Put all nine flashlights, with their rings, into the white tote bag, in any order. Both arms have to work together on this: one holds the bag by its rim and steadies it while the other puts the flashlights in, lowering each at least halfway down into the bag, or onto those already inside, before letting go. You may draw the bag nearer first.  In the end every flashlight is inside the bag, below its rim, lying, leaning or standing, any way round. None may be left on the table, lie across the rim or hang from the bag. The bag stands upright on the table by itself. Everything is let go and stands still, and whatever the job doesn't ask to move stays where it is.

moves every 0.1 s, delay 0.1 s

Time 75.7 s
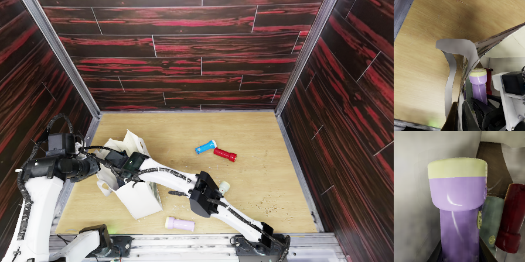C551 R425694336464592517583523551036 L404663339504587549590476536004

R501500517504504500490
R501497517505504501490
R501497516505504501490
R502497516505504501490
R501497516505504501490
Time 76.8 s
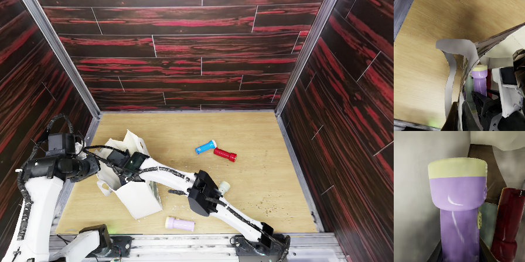C551 R426698340467592520585520548036 L404663339504587549590476536004

R498494500
R498495499
R499498498
R499499498
R499501498
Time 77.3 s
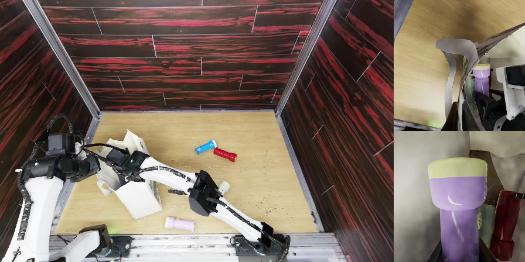C551 R426695341466591522586520548036 L404663339504587549590476536004

R500502498
R500504498
R500504498
R500504498
R500504498
R500504498
R500504499
R500503499
hold
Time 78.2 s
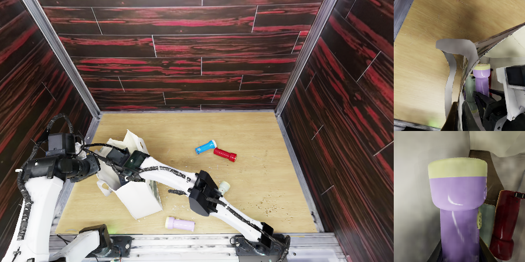C551 R426695341466592522585520548036 L404663339504587549590476536004

hold
hold
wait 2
R499500500501500500514
R499499500501500500514
R500499501501500500513
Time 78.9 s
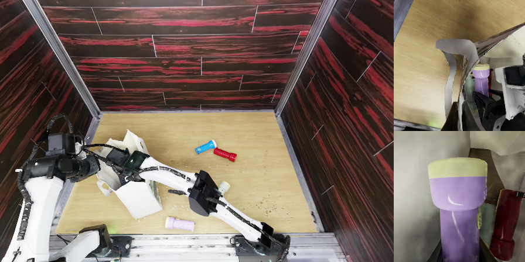C551 R426696341467592521585520548036 L404663339504587549590476536004

hold
hold
hold
R498490500502500502500
R497479500503499505500
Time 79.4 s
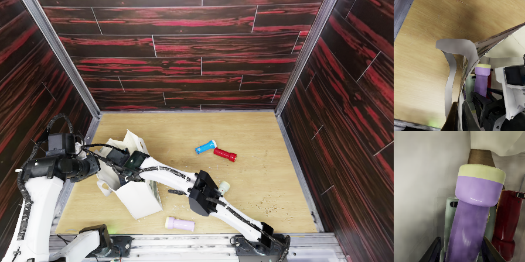C551 R426696341466592521585520548048 L404663339504587549590476536004

R494462500505498509500
R492444500506498513500
R489420499508497518500
R488405498510496522500
R491399496511495523500
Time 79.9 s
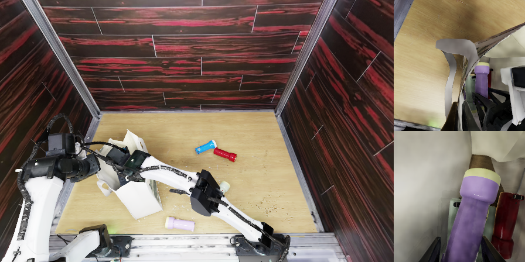C551 R425690341462589524584523548048 L404663339504587549590476536004

R496400493511494522500
R510411484513491513500
R522422476516489505500
R535430467520487499500
R545435461523487496500
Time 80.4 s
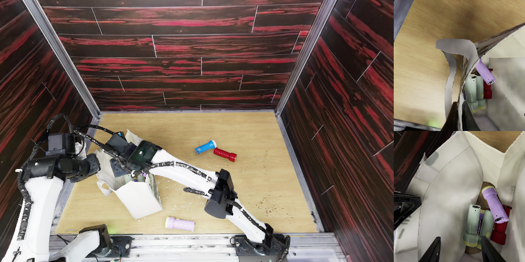C551 R427660338445577532576530558048 L404663339504587549590476536004

R554441457524486493500
R558444457526485493500
R562463455523484491500
R565482454521483488500
R559509458514482486500
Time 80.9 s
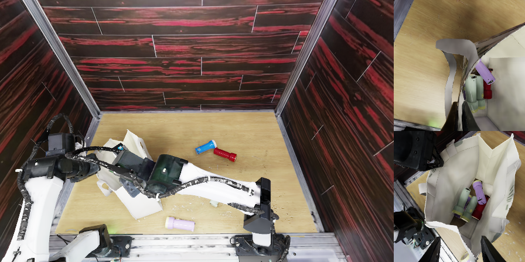C551 R447645319446574540564505577048 L404663339504587549590476536004

R552528464508482486500
R544546472502482486512
R537555476498482488512
R531558477494480490506
R527557477491479493500
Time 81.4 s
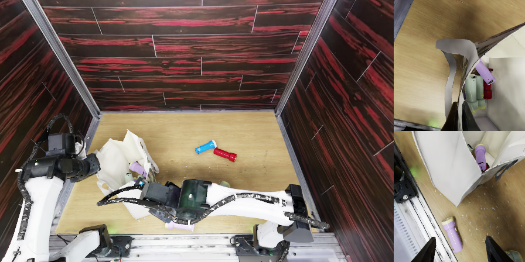C551 R469666306459585533545487589060 L404663339504587549590476536004

R524554480490479494500
R522553483489480495500
R519546486490481496500
R517541487491482497500
R513530489492485499500
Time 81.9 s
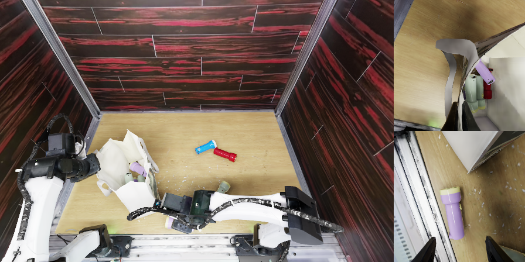C551 R483694300471595514524493597060 L404663339504587549590476536004

R510524490493487500500
R506515493495491500500
R504511495496494499500
R501505496497496500500
R501502496497497500500
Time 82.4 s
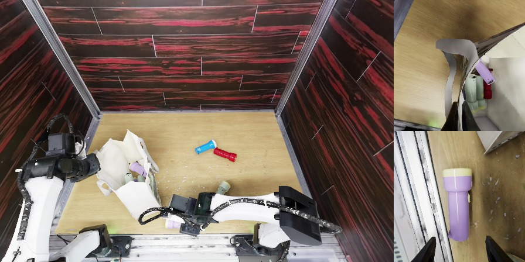C551 R488703298474596506514497599060 L404663339504587549590476536004

R501500496498498500500
R501499496498498500500
R501499497
R501499497
R501499497
R501499498
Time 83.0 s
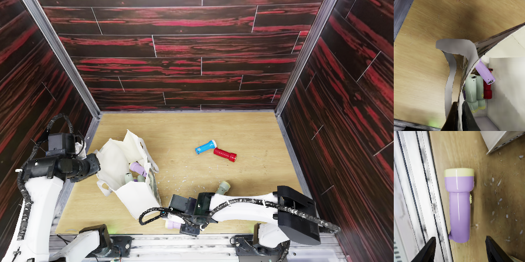C551 R488704298474596505512498599060 L404663339504587549590476536004

R502499498
R502499499
R502499500
hold
hold
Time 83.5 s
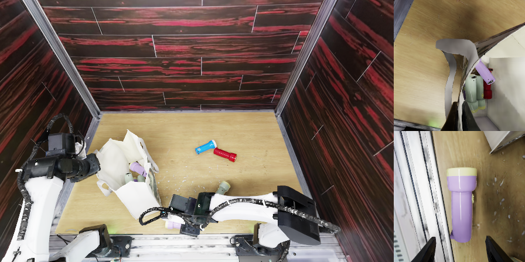C551 R488704297474596504512499599060 L404663339504587549590476536004

hold
hold
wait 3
R491506503501500504500
R483514507502499506500
R482525507501499506500
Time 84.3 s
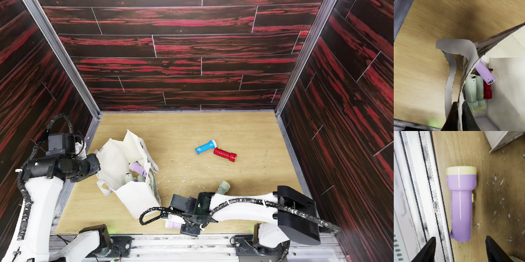C551 R488704297473596504512499599060 L404663339504587549590476536004

R484534506501500503500
R489534503500500501500
R491530501500500501500
R493521500500500500500
R497517499
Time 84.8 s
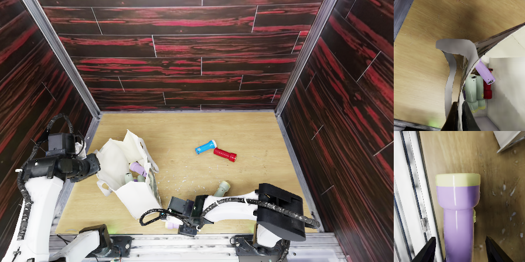C551 R485715299473596504511499599060 L404663339504587549590476536004

R498512499
R499509499
R499507499
R499507499
R500507499
